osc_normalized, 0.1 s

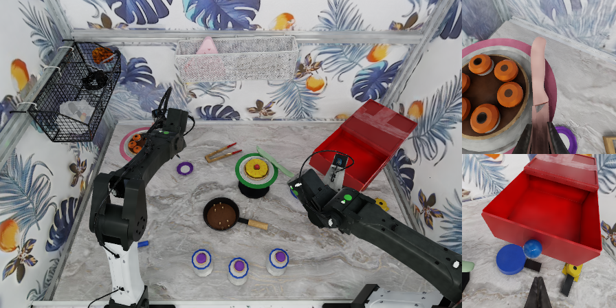R 295 -234 219, 73 -46 -50, -47 -88 11, 0. L 518 282 144, 62 37 -69, 49 -87 -3, 18. Camera -116 58 874, 62 -1 -78, -1 -100 1

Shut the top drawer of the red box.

[0.010, -0.011, -0.032, 0.067, 0.039, -0.080, 1.00, 0.000, 0.000, 0.000, 0.000, 0.000, 0.000, 1.00]
